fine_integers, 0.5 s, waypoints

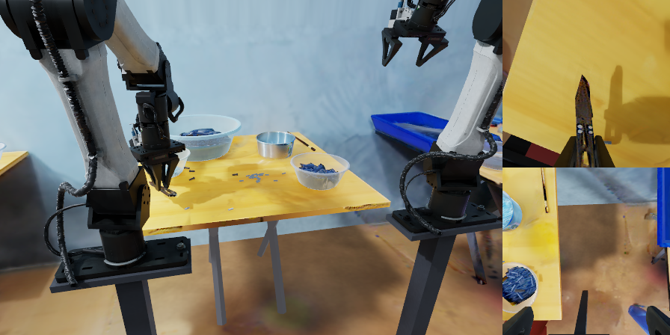R 273 -355 296, 43 1 -90, -3 -100 -2, 94. L 189 260 52, -4 1 -100, 53 -85 -3, 15. Camera -441 190 346, 90 -19 -39, -21 -98 0
27314,-35508,29603,-30463,476,-6904,9400,18877,26025,5156,-30014,-8681,544,1550

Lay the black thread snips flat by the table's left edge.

27302,-35496,29612,-30457,483,-6905,9400,19159,28567,3398,-30464,-7737,46,0
